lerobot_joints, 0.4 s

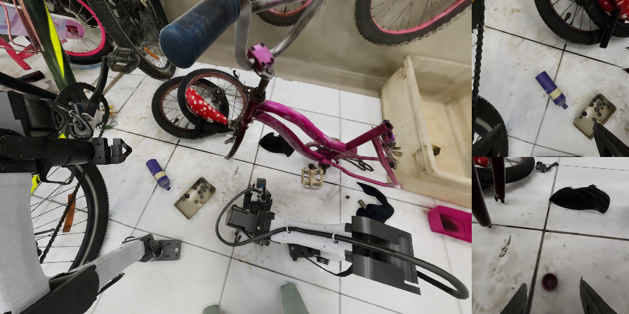R joints 72 92 42 -27 59 73, 219 -94 79, 86 -14 -50, -15 -99 2, 51. L joints 13 76 98 -84 7 11, 276 352 309, 48 -2 -87, 0 -100 2, 92. Camera 54 0 725, 43 -2 -90, -2 -100 1
{"right_j1.pos": 72.4, "right_j2.pos": 91.8, "right_j3.pos": 41.9, "right_j4.pos": -26.7, "right_j5.pos": 59.5, "right_j6.pos": 72.9, "right_grip.pos": 56, "left_j1.pos": 12.7, "left_j2.pos": 76.4, "left_j3.pos": 97.9, "left_j4.pos": -83.5, "left_j5.pos": 7.4, "left_j6.pos": 10.8, "left_grip.pos": 100}

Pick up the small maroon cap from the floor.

{"right_j1.pos": 73.9, "right_j2.pos": 93.6, "right_j3.pos": 40.0, "right_j4.pos": -23.8, "right_j5.pos": 63.2, "right_j6.pos": 74.9, "right_grip.pos": 55, "left_j1.pos": 12.7, "left_j2.pos": 76.4, "left_j3.pos": 97.9, "left_j4.pos": -83.5, "left_j5.pos": 7.4, "left_j6.pos": 10.8, "left_grip.pos": 100}
